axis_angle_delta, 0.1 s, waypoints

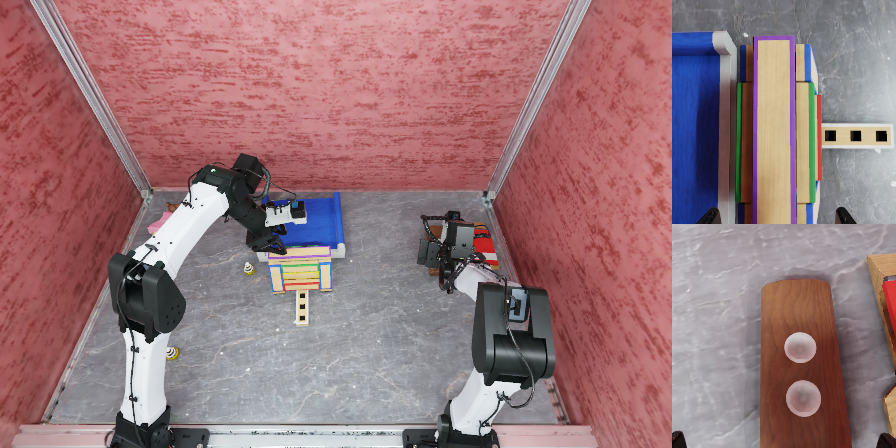R 454 -349 77, 72 -7 -69, -13 -99 -2, 92. L 405 67 181, 3 -50 -86, -100 -6 0, 56. Camera -126 -62 893, 64 0 -77, 0 -100 0

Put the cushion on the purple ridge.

right position: 0.7 -1.2 -1.3; rotation: -0.38 0.49 0.79 2.5; gripper: 9.3
left position: 0.2 0.0 0.9; rotation: -0.90 -0.40 -0.18 1.4; gripper: 5.7
